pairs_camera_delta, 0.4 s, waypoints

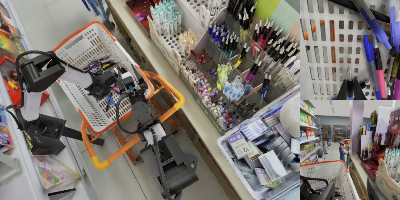R -87 -109 774, -36 -92 15, 93 -37 -3, 47. L -248 -41 1168, 1 10 99, 77 -64 6, 10. Camera 907, -14 -29 -95

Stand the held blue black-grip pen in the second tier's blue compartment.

R: position x=-8 y=-14 z=-4 rotation rx=-0.1 ry=+0.0 rz=+0.0 grip=-5 | L: position x=-13 y=-34 z=-147 rotation rx=-2.9 ry=+1.8 rz=+0.4 grip=-10
